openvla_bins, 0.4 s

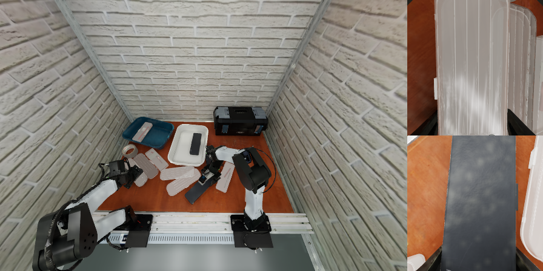R 24 288 778, -36 84 41, -74 -52 43, 69. L -425 252 779, -5 17 98, 62 -77 16, 78. Camera 800, 1 -63 -78

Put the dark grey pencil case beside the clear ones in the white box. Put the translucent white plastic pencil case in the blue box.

128 128 128 128 127 128 118 128 128 128 128 128 128 145
